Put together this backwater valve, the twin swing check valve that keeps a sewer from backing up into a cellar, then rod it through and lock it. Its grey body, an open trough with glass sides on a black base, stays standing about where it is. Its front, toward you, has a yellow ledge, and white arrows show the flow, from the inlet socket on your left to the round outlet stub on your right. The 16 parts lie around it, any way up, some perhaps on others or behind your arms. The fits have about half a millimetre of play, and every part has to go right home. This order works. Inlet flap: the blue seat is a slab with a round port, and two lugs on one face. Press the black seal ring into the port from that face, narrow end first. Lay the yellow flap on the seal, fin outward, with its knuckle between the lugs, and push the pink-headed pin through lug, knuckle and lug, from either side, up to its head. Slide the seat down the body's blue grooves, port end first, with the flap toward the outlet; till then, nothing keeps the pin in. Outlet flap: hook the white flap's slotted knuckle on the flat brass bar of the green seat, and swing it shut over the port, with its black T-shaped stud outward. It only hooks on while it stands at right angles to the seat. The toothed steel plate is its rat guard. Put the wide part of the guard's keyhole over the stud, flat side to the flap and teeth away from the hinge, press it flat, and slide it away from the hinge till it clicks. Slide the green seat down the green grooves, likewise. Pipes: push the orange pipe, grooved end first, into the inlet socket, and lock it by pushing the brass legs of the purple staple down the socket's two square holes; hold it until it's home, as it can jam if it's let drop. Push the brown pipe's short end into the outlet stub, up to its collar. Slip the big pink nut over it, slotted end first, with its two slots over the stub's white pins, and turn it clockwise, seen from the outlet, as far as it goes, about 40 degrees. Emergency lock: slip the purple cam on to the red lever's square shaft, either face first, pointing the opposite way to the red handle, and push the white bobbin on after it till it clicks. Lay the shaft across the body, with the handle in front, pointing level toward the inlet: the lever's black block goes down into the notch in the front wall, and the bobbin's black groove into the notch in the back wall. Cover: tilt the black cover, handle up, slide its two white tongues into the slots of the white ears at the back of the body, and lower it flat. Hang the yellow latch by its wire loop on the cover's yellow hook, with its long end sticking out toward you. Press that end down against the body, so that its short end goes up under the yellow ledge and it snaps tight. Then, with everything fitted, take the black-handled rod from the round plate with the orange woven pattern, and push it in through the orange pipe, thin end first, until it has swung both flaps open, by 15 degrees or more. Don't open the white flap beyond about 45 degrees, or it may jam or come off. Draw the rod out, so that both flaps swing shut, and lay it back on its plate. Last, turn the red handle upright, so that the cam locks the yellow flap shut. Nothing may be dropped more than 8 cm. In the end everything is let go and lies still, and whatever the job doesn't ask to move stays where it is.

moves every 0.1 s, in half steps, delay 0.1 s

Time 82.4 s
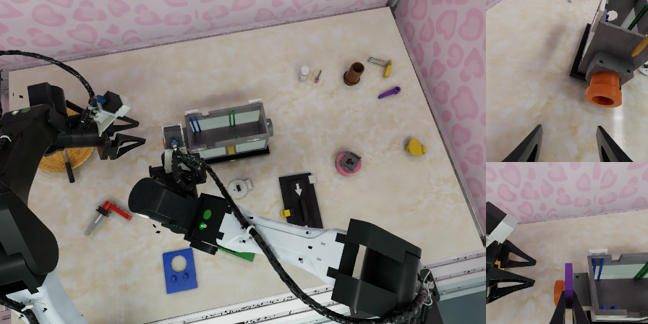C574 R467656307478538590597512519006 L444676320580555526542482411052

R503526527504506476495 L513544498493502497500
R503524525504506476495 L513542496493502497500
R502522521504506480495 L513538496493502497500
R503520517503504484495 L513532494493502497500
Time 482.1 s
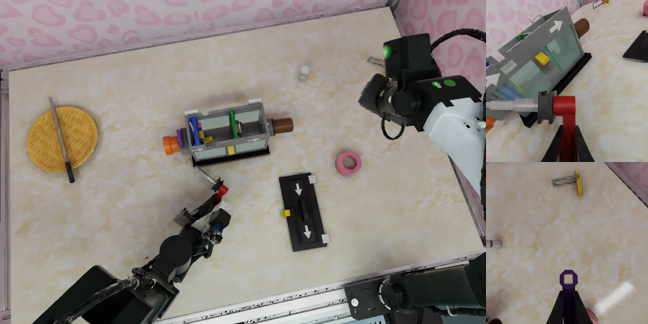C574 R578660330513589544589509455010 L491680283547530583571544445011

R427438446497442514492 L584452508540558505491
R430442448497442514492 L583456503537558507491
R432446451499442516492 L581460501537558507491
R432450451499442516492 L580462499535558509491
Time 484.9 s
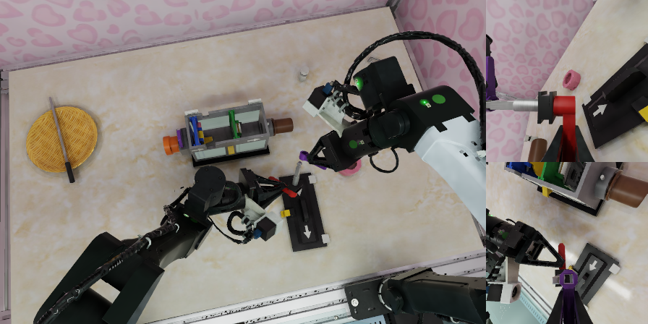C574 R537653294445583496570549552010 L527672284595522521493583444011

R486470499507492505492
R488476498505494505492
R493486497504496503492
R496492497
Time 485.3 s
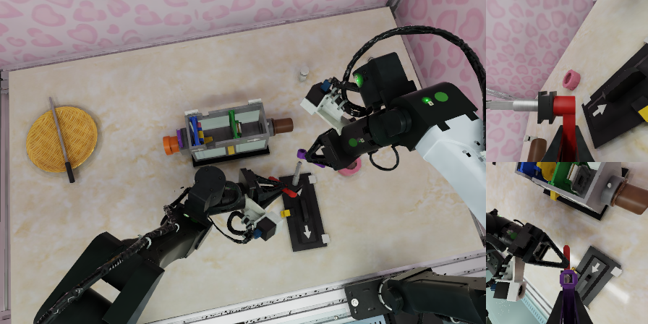C574 R536650294444582496568549555010 L527672284595522521493582444011

R498494498
R500494500
R500494500
R500494502
R500494500
R500494500
hold
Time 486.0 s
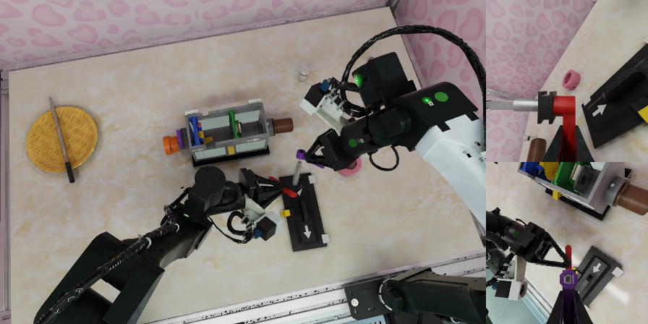C574 R535649294443582496567549556010 L527672284595522521493582443011

hold
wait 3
R500506498502500500492
R499510494506498499492
R500514490508498499492
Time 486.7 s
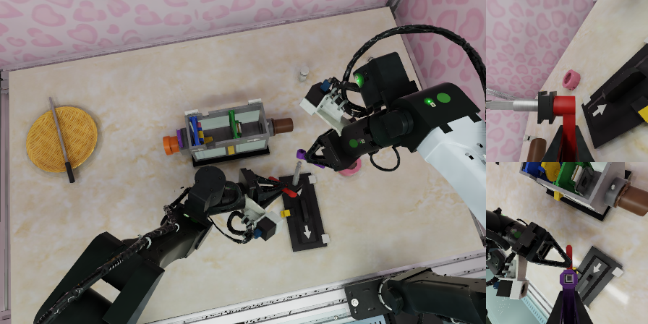C574 R535648293443582496567549557010 L527672285595522521493582443011

R501522486509498498492
R501522492507500497492
R504520501
R505518507
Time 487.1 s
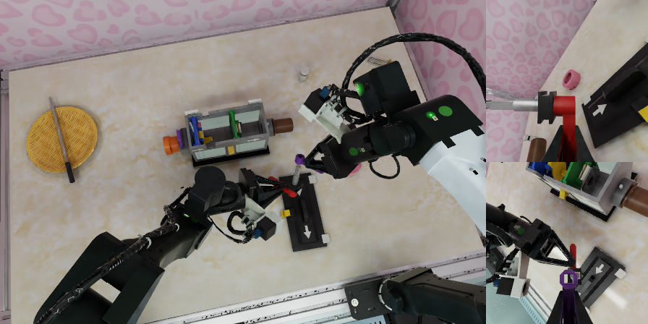C574 R534648291442581498565547560010 L527672285595522521493582443011

R507520505
R507520503499504494492
R507520503499504494492
R507516503499502496492
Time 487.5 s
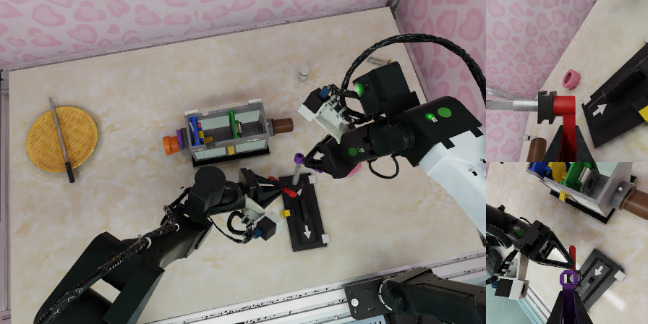C574 R534649291442581499565547560010 L527672285595522521493582443011

R506512503
R504508503
R504506503
R502504502
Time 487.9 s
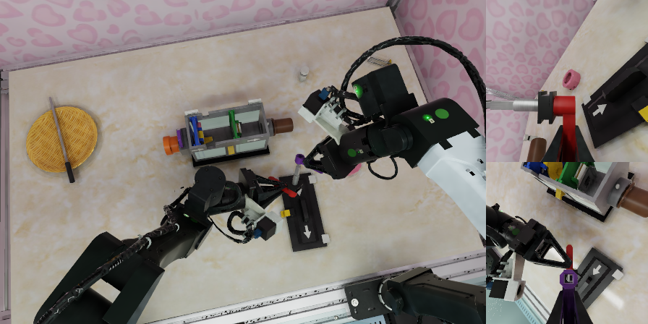C574 R535650291443582500566546560010 L527672285595522521493582443011

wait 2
R504504503498502498492
R505504505
R503504505
R502504502
R502502502
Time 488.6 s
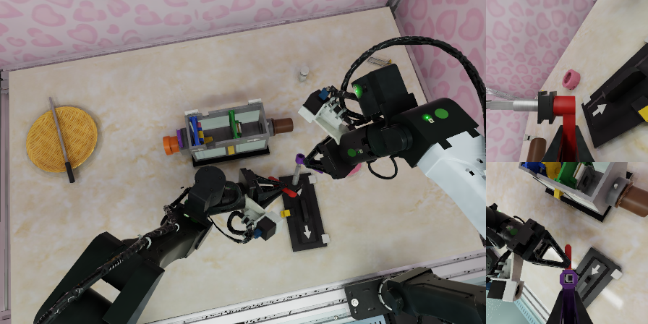C574 R535651292444583500566545560010 L527672285595522521493582443011

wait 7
R498502498
R497506493498498500492
R497508493
R498510491496498499492
R496512489
R496514489494498499492
R496516487494498497492
R499518486494498497492
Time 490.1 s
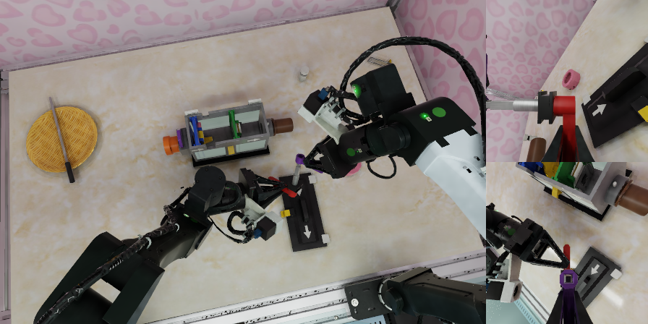C574 R535652292444583499566545559010 L527672285595522521493582443011

R499518486494498497492
R497518483494496499492
R497516485494496499492
R497514485494498499492
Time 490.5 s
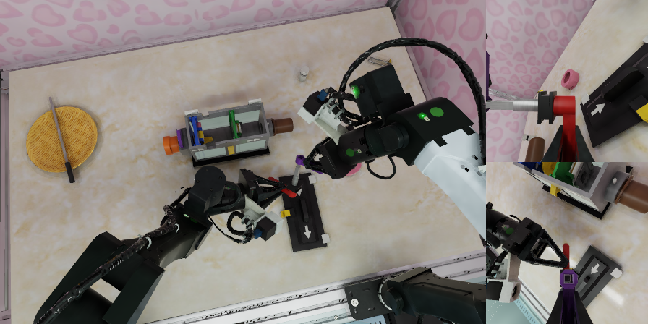C574 R535652292445583498567546559010 L527673284595523521493582443011

R497514485494498499492 L500496502
R497512485 L500494502
R497512485 L500496500
R496510487 L502494500
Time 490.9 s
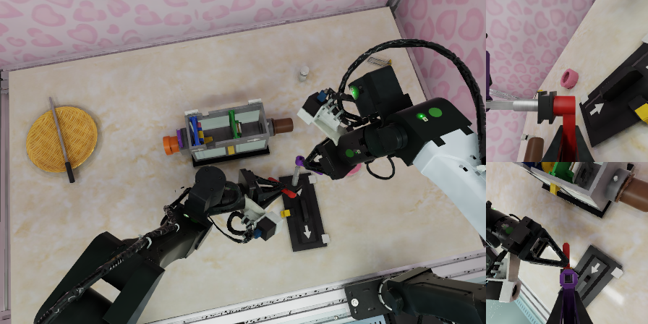C574 R535653291445583498567546559010 L527673284595523521493581442011

R498508489 L502492502
R499504494 L501492504
L502492502
L502494502
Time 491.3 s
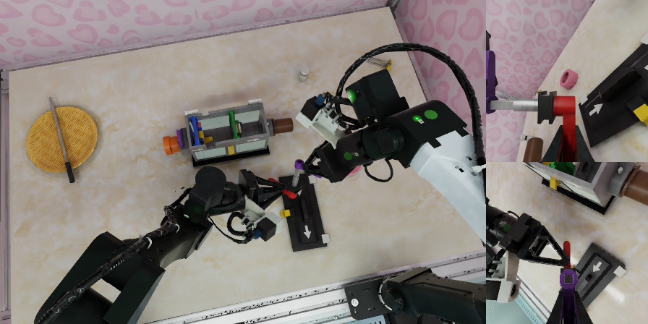C574 R535655290445584496567547558010 L527673284595523521492581442011

L502494502
L502494502
L502494502
R499504496 L502494502
R499510494 L500494502
R498514489502500502492 L502496502
R498512491 L502496502
R499508494508500501492 L502496502
R499506494510500502492 L502494502
